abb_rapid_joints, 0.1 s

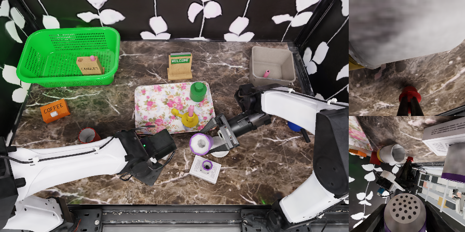R joints 13 102 58 -62 -65 59, 213 -98 120, -31 86 -41, -89 -42 -20, 52. L joints -61 92 51 -46 -2 -28, 142 79 34, 3 -3 -100, -50 -86 1, 5. Camera -3 -2 719, 45 -1 -89, 0 -100 1
T_ROB_R: MoveAbsJ [13.2,102.3,57.8,-61.6,-64.8,59.4], vmax, fine, tool0;
T_ROB_R: g_MoveTo 51.6;
T_ROB_L: MoveAbsJ [-61.1,92.3,50.9,-45.8,-1.7,-27.6], vmax, fine, tool0;
T_ROB_L: g_MoveTo 4.9;

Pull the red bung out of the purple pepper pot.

T_ROB_R: g_MoveTo 39.7;
T_ROB_L: MoveAbsJ [-60.6,93.3,50.6,-46.3,-0.6,-26.7], vmax, fine, tool0;
T_ROB_L: g_MoveTo 0.0;
